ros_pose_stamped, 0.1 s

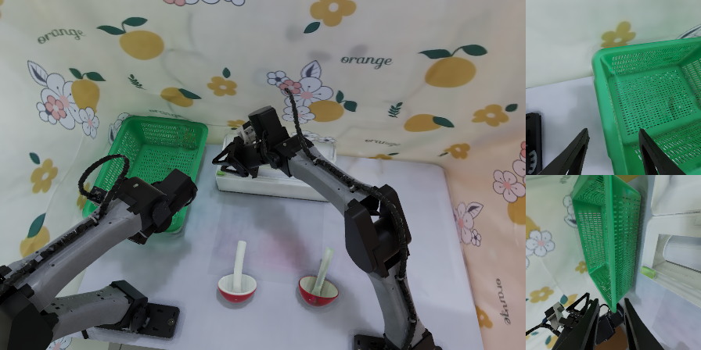R 373 164 153, -1 84 -54, -3 -54 -84, 32. L 198 340 154, 26 61 -75, 96 -24 13, 60. Camera -69 -8 864, 51 7 -86, 14 -99 0
right_pose: {position: {x: 0.3731, y: 0.1643, z: 0.1533}, orientation: {x: -0.878, y: 0.011, z: 0.009, w: 0.479}}
right_gripper: {position: 0.0316}
left_pose: {position: {x: 0.1981, y: 0.3399, z: 0.1539}, orientation: {x: -0.723, y: -0.592, z: -0.314, w: 0.167}}
left_gripper: {position: 0.0600}

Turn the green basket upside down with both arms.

right_pose: {position: {x: 0.3814, y: 0.1969, z: 0.1339}, orientation: {x: -0.869, y: 0.004, z: 0.006, w: 0.494}}
right_gripper: {position: 0.0314}
left_pose: {position: {x: 0.1948, y: 0.3751, z: 0.1517}, orientation: {x: -0.692, y: -0.626, z: -0.309, w: 0.184}}
left_gripper: {position: 0.0605}
